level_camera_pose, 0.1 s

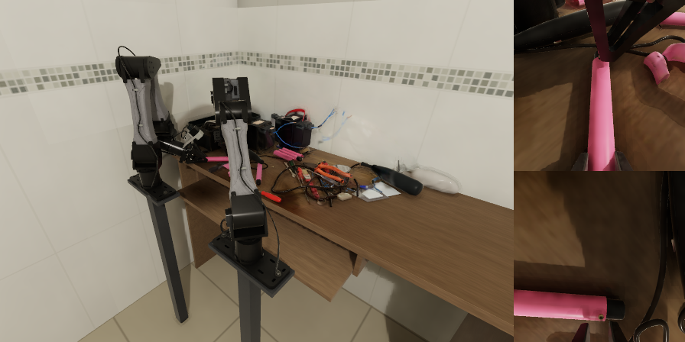R -110 450 956, 2 98 19, 98 -5 17, 16. L -213 476 957, 91 42 3, 3 0 -100, 19. Camera 490, 0 49 87, 100 0 0
R472612489502598519598495517016 L447619489591542503503500400019

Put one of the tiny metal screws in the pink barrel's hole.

R473614490502598520598495517015 L447619489591542503503500400000
